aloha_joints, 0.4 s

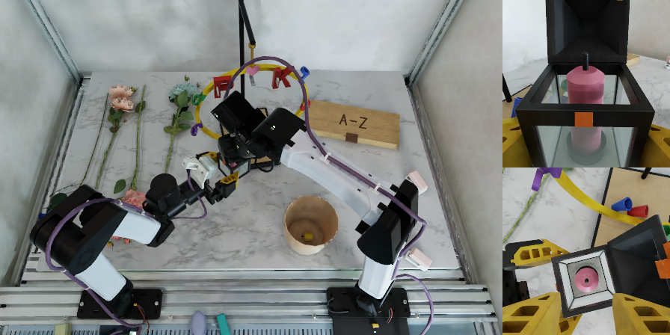R joints 52 103 106 -62 12 23, 308 17 238, 48 26 -84, 42 -91 -4, 34. L joints -32 94 20 72 17 1, 306 44 153, 64 -77 -3, -77 -64 0, 61. Camera -158 -9 950, 50 -1 -87, -1 -100 1
[-0.562, 1.636, 0.352, 1.255, 0.292, 0.025, 0.66, 0.913, 1.805, 1.857, -1.083, 0.211, 0.398, 0.37]

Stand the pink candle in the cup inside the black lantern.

[-0.562, 1.636, 0.352, 1.255, 0.292, 0.025, 0.22, 0.923, 1.821, 1.894, -1.128, 0.228, 0.420, 0.37]
